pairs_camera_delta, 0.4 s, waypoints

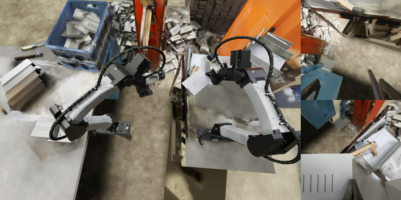R 308 -141 734, -36 -20 91, 77 -61 17, 2. L -5 -82 699, 43 4 90, 21 97 -15, 93. Camera 854, 0 -35 -94

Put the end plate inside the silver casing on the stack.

R: position x=+39 y=+9 z=-47 rotation rx=+2.4 ry=-0.4 rz=+11.9 grip=-2 | L: position x=-1 y=+15 z=+5 rotation rx=-4.6 ry=+0.6 rz=+0.9 grip=+1
